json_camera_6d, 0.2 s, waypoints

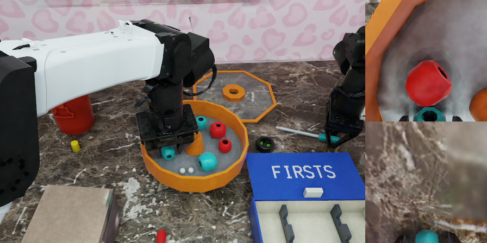R 343 35 718, -1 71 70, -35 65 -67, 37. L -28 55 615, 0 65 76, 97 -18 16, 36. Camera 543, 0 -71 -70
{"right": {"position": [0.343, 0.035, 0.718], "rotation": [0.938, 0.247, -0.242, -0.345, 0.655, -0.673], "gripper": 0.037}, "left": {"position": [-0.028, 0.055, 0.615], "rotation": [-0.242, -0.736, 0.633, 0.970, -0.183, 0.158], "gripper": 0.036}}

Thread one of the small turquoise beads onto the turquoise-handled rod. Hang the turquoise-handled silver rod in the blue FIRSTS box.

{"right": {"position": [0.343, 0.036, 0.718], "rotation": [0.939, 0.246, -0.241, -0.345, 0.654, -0.673], "gripper": 0.037}, "left": {"position": [-0.028, 0.055, 0.615], "rotation": [-0.242, -0.736, 0.632, 0.970, -0.184, 0.158], "gripper": 0.037}}
